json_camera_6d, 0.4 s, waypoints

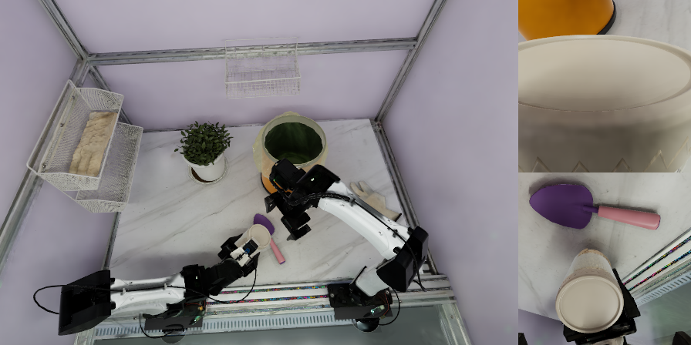R 62 153 809, -33 59 74, 57 75 -34, 95. L -36 243 894, 51 -39 77, 70 71 -11, 77. Camera 983, -2 -51 -86
{"right": {"position": [0.062, 0.153, 0.809], "rotation": [0.752, -0.310, 0.582, 0.571, 0.748, -0.340], "gripper": 0.095}, "left": {"position": [-0.036, 0.243, 0.894], "rotation": [0.502, -0.588, -0.634, 0.695, 0.710, -0.108], "gripper": 0.077}}

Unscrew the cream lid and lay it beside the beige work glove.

{"right": {"position": [0.045, 0.154, 0.809], "rotation": [0.749, -0.158, 0.643, 0.504, 0.767, -0.398], "gripper": 0.095}, "left": {"position": [-0.036, 0.231, 0.884], "rotation": [0.482, -0.639, -0.600, 0.818, 0.573, 0.047], "gripper": 0.036}}
